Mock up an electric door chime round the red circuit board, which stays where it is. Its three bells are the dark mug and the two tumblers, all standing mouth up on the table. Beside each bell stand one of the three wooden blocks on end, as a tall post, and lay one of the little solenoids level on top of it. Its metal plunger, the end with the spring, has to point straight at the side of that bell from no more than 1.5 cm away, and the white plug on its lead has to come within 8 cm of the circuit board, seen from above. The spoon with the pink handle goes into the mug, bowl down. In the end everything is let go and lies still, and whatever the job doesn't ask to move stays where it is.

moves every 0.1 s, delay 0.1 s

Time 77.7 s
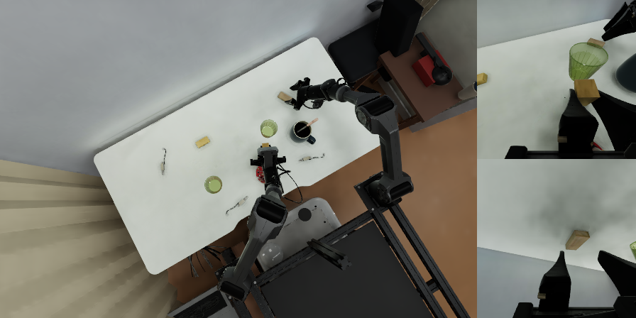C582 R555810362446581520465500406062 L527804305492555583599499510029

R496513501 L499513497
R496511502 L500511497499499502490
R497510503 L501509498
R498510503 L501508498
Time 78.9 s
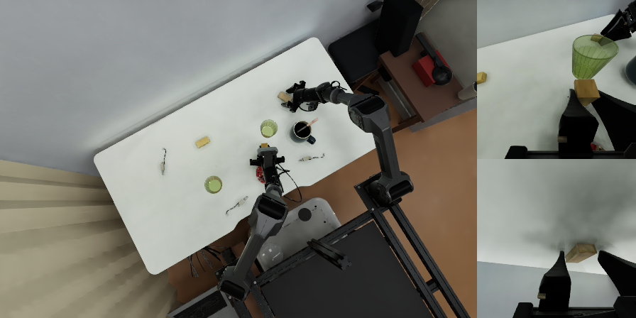C582 R552819362445581519465499406062 L526809306489554583599502511029

R501501502 L501503498
R501501502 L501503498
L500503498
L501502498
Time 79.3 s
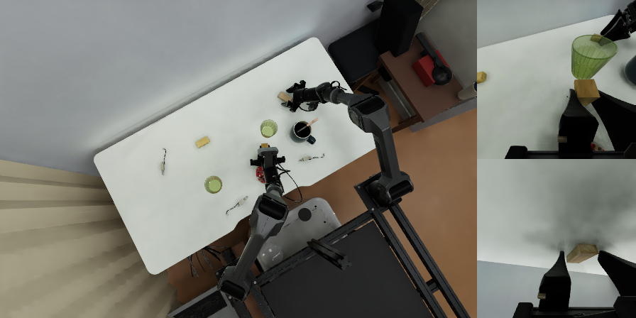C582 R553819362446581520465500406062 L526809306489554583599502511029

L500502498
L500502499
L500502499
L500502499
L500502499
L500502499
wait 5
R500500500500499500460 L500501499499499500525
R500500500500499500460 L499502499499499500525
R500491499501499500460 L501494495500501500520
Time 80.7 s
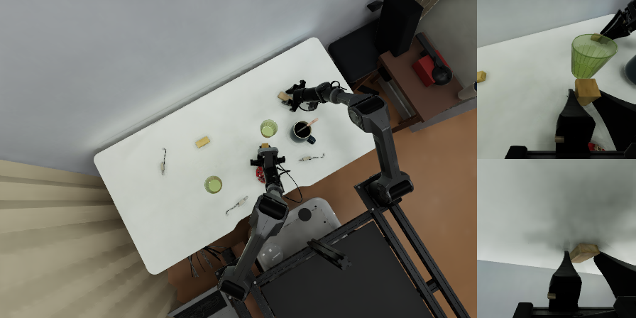C582 R553819363446581520465500406038 L526810305489555583599502512041

R500482498502499500471 L503480496502502501500
R501469496507496496472 L501465492501501497500
R500458496513493493472 L500454490501499493500
R500455496517491490490 L493457492498494487500
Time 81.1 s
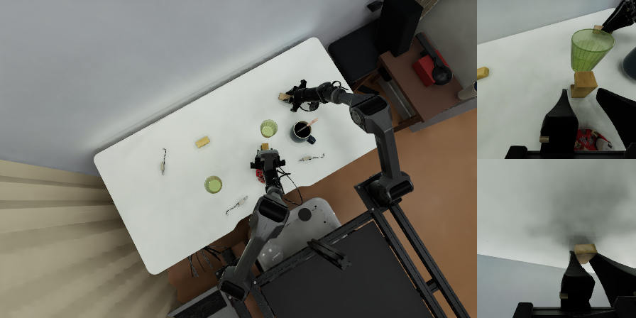C582 R553816362446582521466501406029 L526809302490558581599503511052

R500457495518489488490 L487465495496491483500
R501460494519489488490 L480476499495487481510
R502461494519489487490 L474482501495485481510
R503462493519489487490 L473485503495485481506
